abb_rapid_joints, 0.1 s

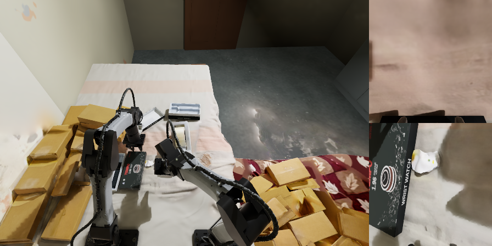R joints 40 84 53 -28 -9 37, 257 37 99, 30 45 -84, 15 -89 -42, 29. L joints -5 127 100 -68 0 -3, 400 175 24, -10 1 -100, -4 -100 0, 39. Camera -94 -64 849, 63 -1 -78, 0 -100 1
T_ROB_R: MoveAbsJ [39.9,83.6,52.6,-27.8,-8.8,37.3], vmax, fine, tool0;
T_ROB_R: g_MoveTo 28.6;
T_ROB_L: MoveAbsJ [-5.1,127.5,99.9,-68.1,0.1,-2.8], vmax, fine, tool0;
T_ROB_L: g_MoveTo 38.7;

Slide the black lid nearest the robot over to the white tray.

T_ROB_R: g_MoveTo 29.7;
T_ROB_L: MoveAbsJ [-4.9,121.6,89.0,-63.8,0.7,-4.3], vmax, fine, tool0;
T_ROB_L: g_MoveTo 38.0;
